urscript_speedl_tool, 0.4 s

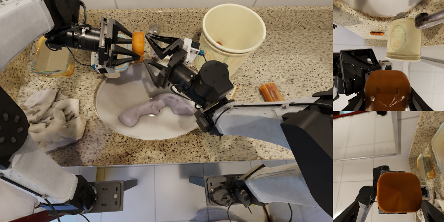R -38 350 297, -76 -11 64, -16 99 -3, 89. L -78 363 318, 93 35 7, -10 5 99, 59. Camera 564, 2 94 35, 100 -2 0

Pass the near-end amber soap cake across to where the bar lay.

speedl(in_tool([0.002, 0.001, 0.030, 0.00, 0.01, -0.01]), a=5) # right
rq_move(13) # right
speedl(in_tool([-0.002, 0.002, -0.003, -0.01, 0.01, 0.02]), a=5) # left
rq_move(131) # left
